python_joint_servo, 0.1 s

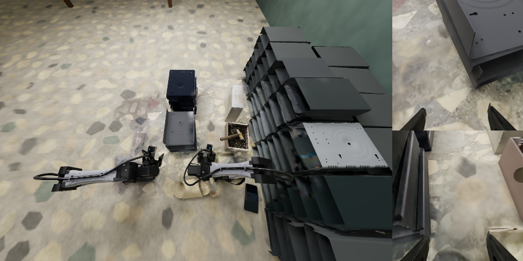R joints 86 72 37 -61 56 100, 151 -165 116, 82 -12 -56, -17 -99 -4, 63. L joints -85 43 27 -49 -46 -56, 134 162 123, 74 -23 -63, -31 -95 -1, 68. Camera -25 -86 853, 41 -1 -91, -2 -100 1
right.servo_j([1.497, 1.253, 0.641, -1.064, 0.976, 1.740])
right.gripper.move(0.063)
left.servo_j([-1.488, 0.757, 0.476, -0.862, -0.797, -0.976])
left.gripper.move(0.068)

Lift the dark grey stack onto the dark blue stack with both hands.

right.servo_j([1.584, 1.259, 0.559, -0.933, 1.015, 1.634])
right.gripper.move(0.064)
left.servo_j([-1.615, 0.955, 0.402, -0.720, -0.972, -1.205])
left.gripper.move(0.067)
